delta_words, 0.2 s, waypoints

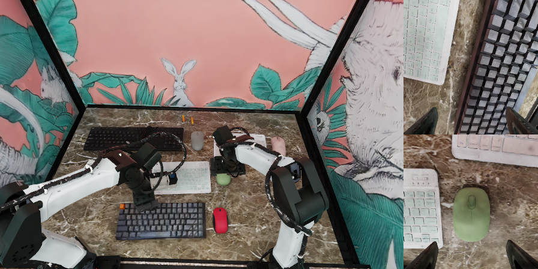R 110 799 466, -4 97 22, 100 2 7, 81. L -158 762 340, 19 98 5, 30 -1 -95, 81. Camera 869, 2 77 63, 100 -2 0

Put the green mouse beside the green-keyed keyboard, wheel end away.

R up 25 near 22 tipnear 1 cw 1 open 1 L right 0 tipaway 0
